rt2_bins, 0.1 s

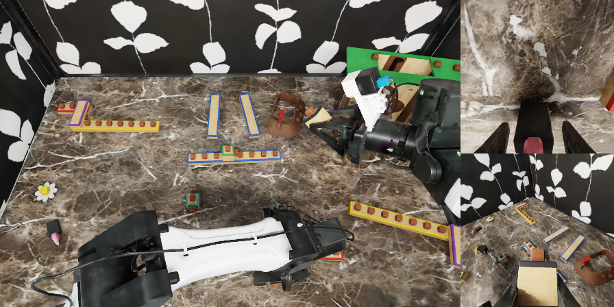R 344 -158 269, 50 81 -30, 81 -57 -17, 31. L 127 -86 24, 0 -2 -100, 8 -100 2, 56. Camera 1 5 712, 53 1 -85, 0 -100 -1

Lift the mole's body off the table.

0 128 128 128 128 128 128 255 128 128 128 128 128 128 208
